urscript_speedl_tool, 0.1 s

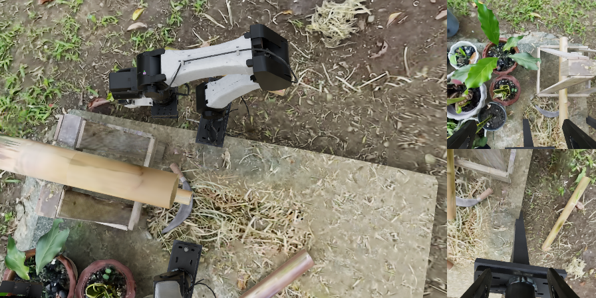R -152 879 258, -1 100 2, -3 -2 100, 60. L -401 667 -210, -46 88 10, 21 0 98, 95. Camera 1472, 0 99 15, 100 0 0

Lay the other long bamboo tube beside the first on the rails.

speedl(in_tool([-0.005, 0.038, 0.028, -0.01, -0.06, 0.09]), a=5) # right
rq_move(95) # right
speedl(in_tool([0.000, 0.000, 0.000, 0.00, 0.00, 0.00]), a=5) # left
rq_move(0) # left
